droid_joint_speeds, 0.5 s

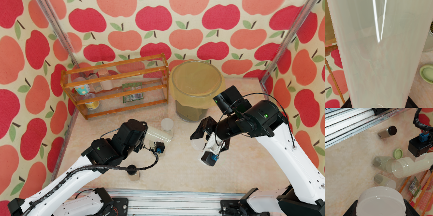R joints 37 82 104 -91 -28 -112, 169 -76 331, 1 57 -82, 42 74 52, 54. L joints -46 60 63 -46 -22 79, 250 133 260, 74 -24 -63, -55 32 -77, 54. Camera -97 33 919, 57 3 -82, 2 -100 -2

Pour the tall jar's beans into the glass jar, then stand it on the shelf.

[0.00, 0.00, 0.00, 0.00, 0.00, 0.00, 0.61, -0.16, -0.12, -0.19, 0.12, 0.34, -0.66, 0.61]
